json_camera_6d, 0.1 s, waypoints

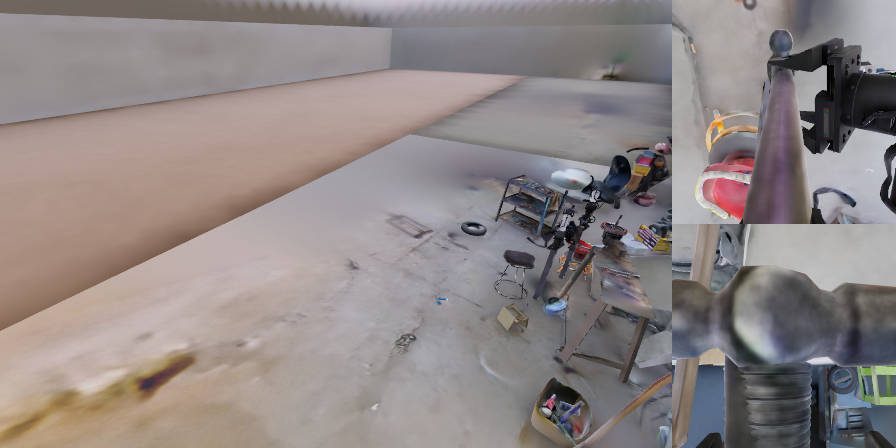R 2548 197 3564, 70 71 -7, 51 -43 75, 69. L 2550 29 3458, -4 86 52, -81 -33 49, 22. Camera 2513, 0 -87 -49
{"right": {"position": [2.548, 0.197, 3.564], "rotation": [-0.499, 0.561, 0.661, 0.508, -0.429, 0.747], "gripper": 0.069}, "left": {"position": [2.550, 0.029, 3.458], "rotation": [-0.587, 0.399, -0.705, -0.809, -0.331, 0.486], "gripper": 0.022}}

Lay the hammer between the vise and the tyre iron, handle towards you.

{"right": {"position": [2.547, 0.206, 3.561], "rotation": [-0.489, 0.571, 0.660, 0.512, -0.424, 0.747], "gripper": 0.070}, "left": {"position": [2.551, 0.030, 3.458], "rotation": [-0.583, 0.399, -0.708, -0.812, -0.323, 0.486], "gripper": 0.000}}
